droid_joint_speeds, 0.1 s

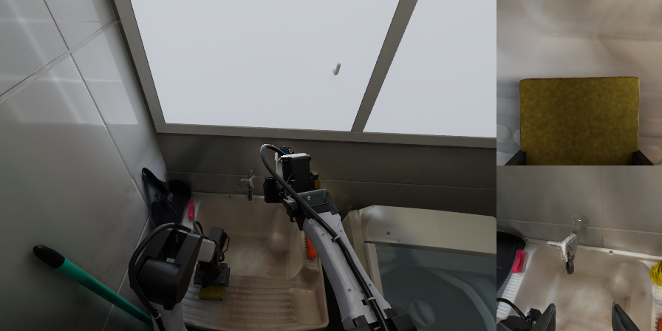R joints 15 83 83 -40 -4 10, 402 -57 555, 72 27 -63, 21 -96 -18, 42. L joints -12 106 40 -25 1 -13, 241 129 200, -1 -1 -100, 2 -100 1, 71. Camera -75 -8 1119, 70 4 -71, 6 -100 1

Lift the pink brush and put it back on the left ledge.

[0.00, 0.00, 0.00, 0.00, 0.00, 0.00, 0.54, 0.61, -0.13, -0.12, -0.04, 0.15, 0.92, 0.30]
